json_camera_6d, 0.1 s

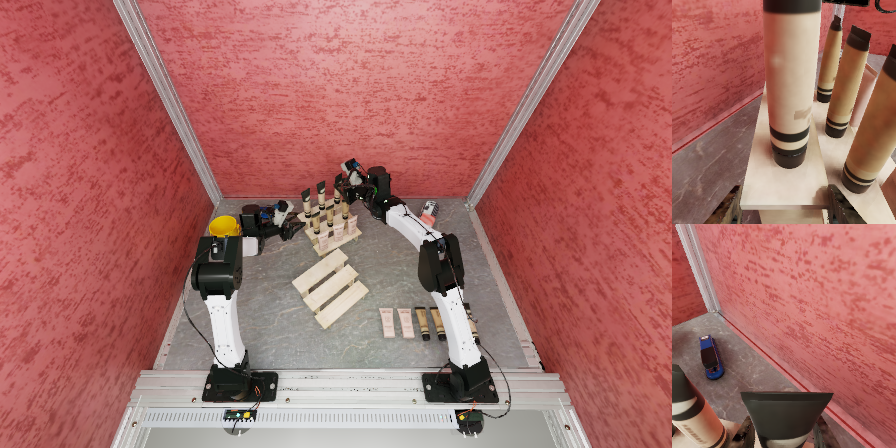R 14 -148 991, -71 -35 61, 68 -57 47, 35. L -136 -16 1008, 81 -29 50, 55 66 -52, 51. Camera 894, 1 -63 -78
{"right": {"position": [0.014, -0.148, 0.991], "rotation": [-0.179, -0.747, -0.640, 0.677, -0.566, 0.471], "gripper": 0.035}, "left": {"position": [-0.136, -0.016, 1.008], "rotation": [0.183, -0.699, -0.692, 0.551, 0.656, -0.517], "gripper": 0.051}}

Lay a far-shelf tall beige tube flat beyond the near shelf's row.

{"right": {"position": [0.012, -0.148, 0.989], "rotation": [-0.179, -0.750, -0.636, 0.675, -0.564, 0.475], "gripper": 0.026}, "left": {"position": [-0.136, -0.016, 1.008], "rotation": [0.183, -0.699, -0.692, 0.550, 0.656, -0.517], "gripper": 0.043}}
